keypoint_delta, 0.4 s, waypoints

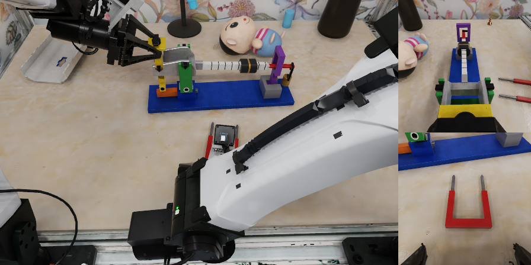R 36 435 265, 12 51 85, 99 0 -14, 87. L -95 328 500, 94 33 7, 7 1 -100, 43. Camera 481, 0 77 63, 100 1 0

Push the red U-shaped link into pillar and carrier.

R502512518504501499495500501 L500500500499500515501501485
